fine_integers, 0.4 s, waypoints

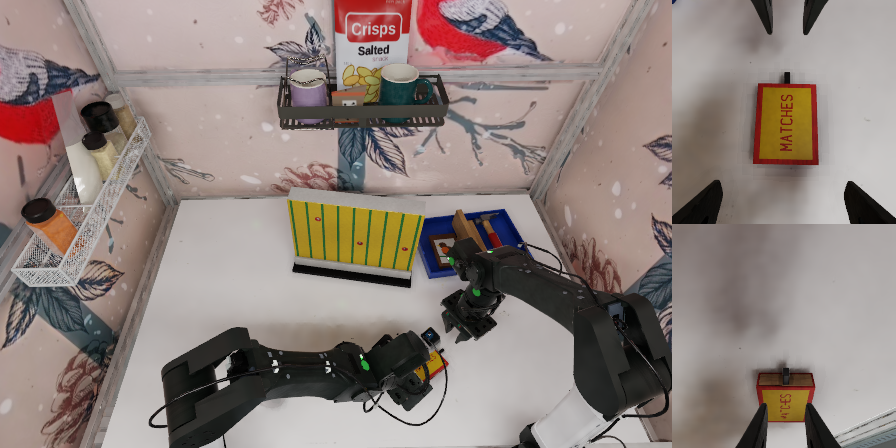R 250 -199 71, -10 14 -98, -83 -56 0, 28. L 177 -86 66, 35 -50 -79, -83 -55 -2, 87. Camera -121 64 888, 65 0 -76, -2 -100 -1
24998,-19872,7067,-26908,14386,2374,2773,17660,-8606,6566,24029,-12944,8234,8686

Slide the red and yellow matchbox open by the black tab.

23969,-18612,1687,-26817,14493,2450,2782,18399,-10266,1495,23969,-13037,8196,8602
